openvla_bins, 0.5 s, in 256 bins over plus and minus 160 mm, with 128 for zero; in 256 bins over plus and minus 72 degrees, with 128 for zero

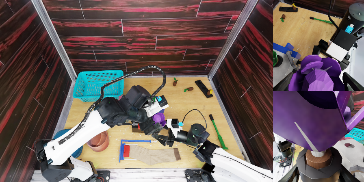R 92 185 682, -96 -20 19, 28 -70 66, 60. L 86 123 616, 71 29 65, 30 70 -65, 86. Camera 882, -1 -63 -78

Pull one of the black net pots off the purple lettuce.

127 130 127 128 128 127 20 128 128 129 128 127 128 119
